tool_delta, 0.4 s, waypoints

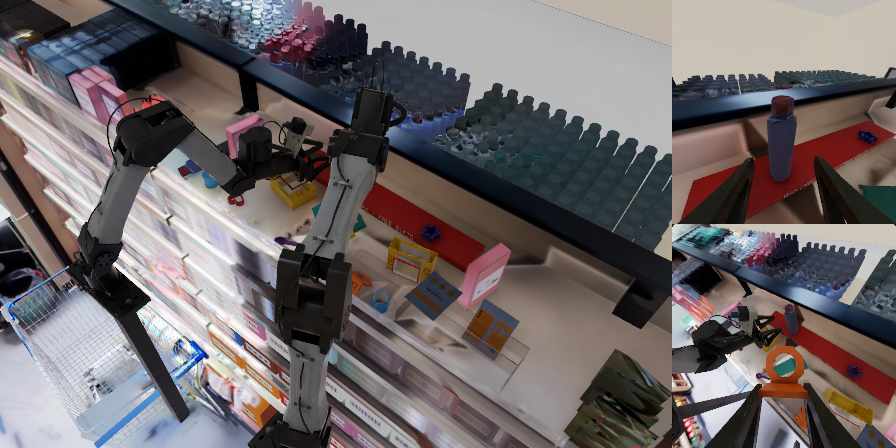R 33 694 797, -11 63 77, 98 18 -2, 43. L -29 879 997, 90 11 43, 43 -5 -90, 62. Camera 1023, 0 75 66, 100 0 0

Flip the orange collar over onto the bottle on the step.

R495498482528512534457 L557533459497514460501
